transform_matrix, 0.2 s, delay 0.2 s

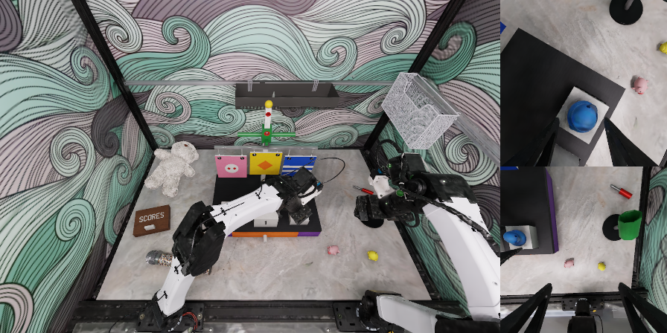R 241 -315 223, 27 -1 -96, -3 -100 0, 96. L 310 -123 117, 24 -42 -88, -86 -50 0, 62. Camera -55 59 792, 65 0 -76, 0 -100 0
right matrix: 0.962 -0.032 0.273 0.241 -0.030 -0.999 -0.012 -0.315 0.273 0.003 -0.962 0.223; gripper: 0.096
left matrix: 0.443 -0.864 0.239 0.310 -0.756 -0.503 -0.419 -0.123 0.482 0.005 -0.876 0.117; gripper: 0.062

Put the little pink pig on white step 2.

right matrix: 0.967 -0.007 0.256 0.233 -0.007 -1.000 -0.001 -0.313 0.256 0.000 -0.967 0.223; gripper: 0.097
left matrix: 0.402 -0.887 0.228 0.235 -0.769 -0.462 -0.442 -0.089 0.497 0.003 -0.868 0.165; gripper: 0.063
